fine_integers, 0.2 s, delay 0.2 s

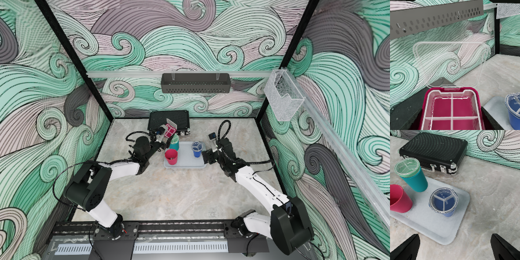R 342 -148 182, 74 33 -58, 41 -91 0, 88. L 435 79 222, 84 -54 -4, -53 -81 -26, 68. Camera -122 -56 898, 64 -2 -77, -1 -100 1
34231,-14794,18191,-25785,-5563,-13247,8831,43532,7899,22202,19348,-8593,20168,6761

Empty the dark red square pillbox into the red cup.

34231,-14794,18191,-25769,-5581,-13235,8924,44232,7690,24883,16212,-4357,22015,5682
